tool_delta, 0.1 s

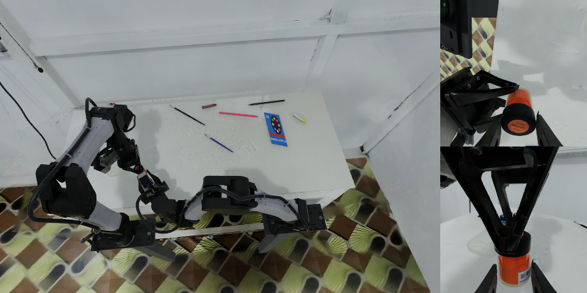R -298 863 349, -58 1 81, 81 -2 58, 34. L -313 822 365, 15 96 -22, -34 26 90, 34. Camera 959, -2 88 48, 100 2 0

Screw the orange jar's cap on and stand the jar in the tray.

R501501500499500500466 L499500509499500501490
